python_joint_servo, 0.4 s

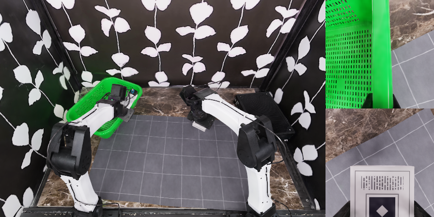R joints 31 119 102 -66 22 62, 402 -144 116, 29 -27 -92, -57 -82 6, 64. L joints -13 104 75 -27 -4 23, 461 230 113, 55 -5 -83, -45 -86 -25, 18. Camera -124 40 860, 63 1 -77, 1 -100 0
right.servo_j([0.536, 2.075, 1.789, -1.155, 0.389, 1.090])
right.gripper.move(0.064)
left.servo_j([-0.229, 1.807, 1.314, -0.468, -0.064, 0.397])
left.gripper.move(0.018)

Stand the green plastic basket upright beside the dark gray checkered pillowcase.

right.servo_j([0.334, 1.955, 1.664, -0.966, 0.289, 0.696])
right.gripper.move(0.054)
left.servo_j([-0.351, 1.708, 1.253, -0.448, -0.005, 0.518])
left.gripper.move(0.000)
